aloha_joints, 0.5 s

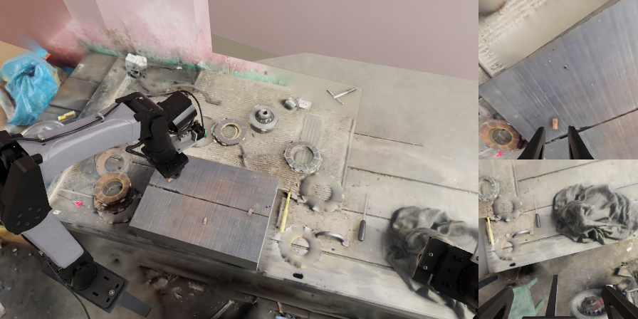R joints -14 76 99 -85 -6 -11, 273 -355 322, 48 1 -88, -1 -100 -2, 92. L joints -15 95 77 -67 1 4, 304 229 126, 6 -3 -100, -32 -95 0, 25. Camera 8 -110 861, 47 24 -85, 45 -89 0
[-0.265, 1.665, 1.337, -1.164, 0.024, 0.064, 0.28, -0.246, 1.331, 1.730, -1.477, -0.111, -0.199, 1.00]

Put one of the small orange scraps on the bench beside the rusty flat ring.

[-0.263, 1.675, 1.329, -1.168, 0.018, 0.058, 0.27, -0.246, 1.331, 1.730, -1.477, -0.111, -0.199, 1.00]
